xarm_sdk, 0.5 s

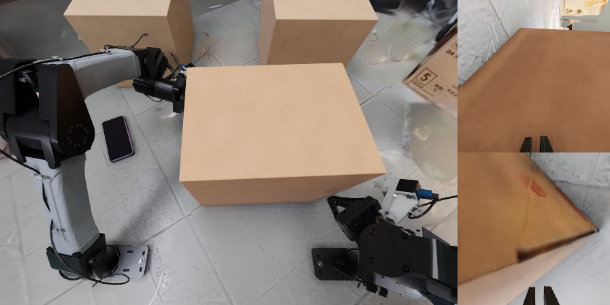R 127 -220 147, 64 20 -75, -52 -61 -60, 8. L 410 73 123, -17 -96 -24, -1 -24 97, 7. Camera 58 4 554, 41 0 -91, 1 -100 0
right.set_servo_cartesian([127.1, -220.3, 147.0, -141.2, -16.6, -53.4])
right.set_gripper_position(76)
left.set_servo_cartesian([409.9, 73.1, 122.5, 104.0, 1.8, -9.6])
left.set_gripper_position(67)

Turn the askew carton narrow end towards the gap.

right.set_servo_cartesian([150.0, -219.3, 152.4, -140.0, -17.9, -54.7])
right.set_gripper_position(74)
left.set_servo_cartesian([390.8, 74.9, 122.3, 104.2, 2.2, -10.0])
left.set_gripper_position(53)
